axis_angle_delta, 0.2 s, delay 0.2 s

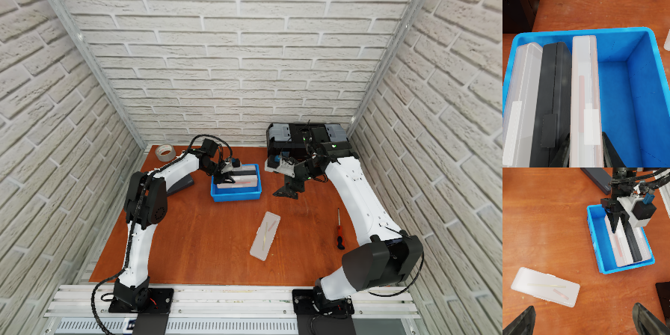R 317 -148 268, 14 65 -75, 99 -9 11, 86. L 464 25 77, 7 -67 -74, -100 -8 -3, 26. Camera -48 -57 800, 63 0 -78, 0 -100 1

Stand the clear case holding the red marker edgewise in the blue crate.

right position: -0.4 -0.2 -0.9; rotation: 0.27 0.95 0.16 6.6; gripper: 8.7
left position: 0.1 0.2 -0.1; rotation: -0.87 0.38 -0.32 0.8; gripper: 0.0
